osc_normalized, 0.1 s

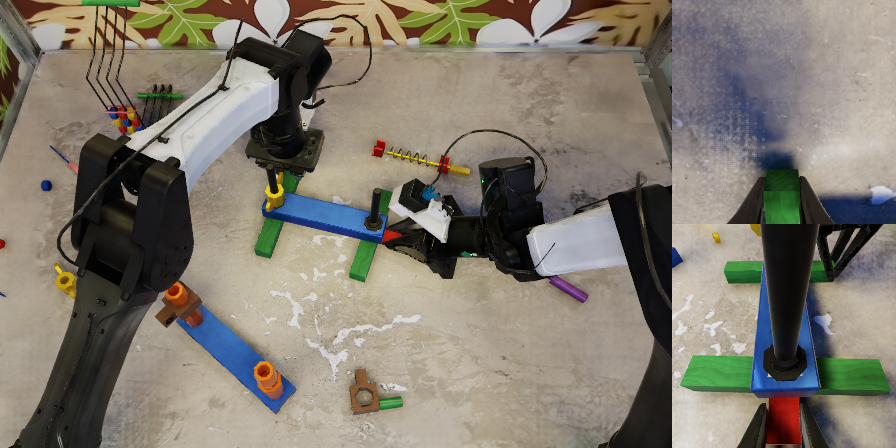R 349 -83 19, 25 82 -52, 95 -30 -2, 22. L 464 77 21, 8 -2 -100, -26 -97 0, 24. Camera -6 -5 720, 48 1 -88, 1 -100 -1

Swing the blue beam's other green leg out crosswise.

[0.000, 0.002, 0.000, 0.002, -0.008, -0.002, 1.00, 0.003, -0.002, 0.000, 0.000, 0.000, -0.004, 1.00]
